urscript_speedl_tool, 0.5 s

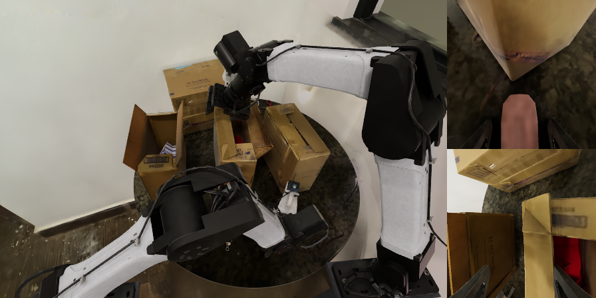R -10 439 504, -39 86 33, 92 39 7, 69. L 183 665 313, 24 68 69, 94 2 -34, 61. Camera 678, 0 76 65, 100 0 0

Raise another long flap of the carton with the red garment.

speedl(in_tool([0.001, -0.054, -0.002, -0.07, 0.01, -0.04]), a=5) # right
rq_move(65) # right
speedl(in_tool([0.001, 0.001, 0.000, 0.00, 0.00, 0.00]), a=5) # left
rq_move(88) # left
